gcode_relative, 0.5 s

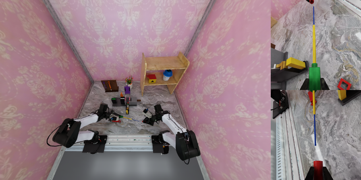R 140 -142 95, -5 78 -62, 84 -31 -45, 13. L 194 103 78, 8 -88 -47, -84 20 -50, 17. Camera -111 -54 898, 62 0 -79, 0 -100 0

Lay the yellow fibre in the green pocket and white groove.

T1 G91 G1 X2.8 Y4.9 Z-2.5 A0.6 B0.2 C0.0 S8.6
T2 G91 G1 X0.0 Y0.0 Z0.0 A0.0 B0.0 C0.0 S2.5
